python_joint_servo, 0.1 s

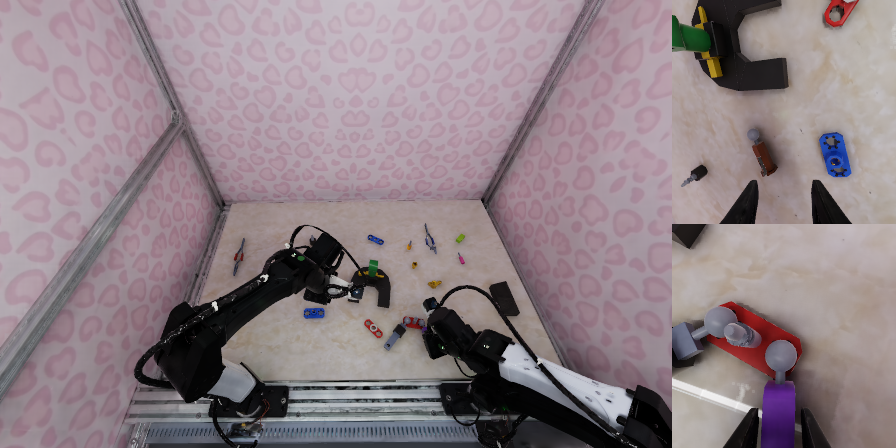R joints 43 44 14 -32 12 22, 160 -204 23, 48 16 -86, 31 -95 0, 28. L joints -39 83 65 -50 0 69, 256 95 137, 28 -23 -93, -90 27 -33, 36. Camera -133 67 872, 66 0 -75, -1 -100 -1
right.servo_j([0.755, 0.764, 0.248, -0.557, 0.217, 0.382])
right.gripper.move(0.028)
left.servo_j([-0.684, 1.453, 1.140, -0.881, -0.002, 1.205])
left.gripper.move(0.036)

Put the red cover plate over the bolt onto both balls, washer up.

right.servo_j([0.763, 0.748, 0.253, -0.578, 0.221, 0.388])
right.gripper.move(0.027)
left.gripper.move(0.037)
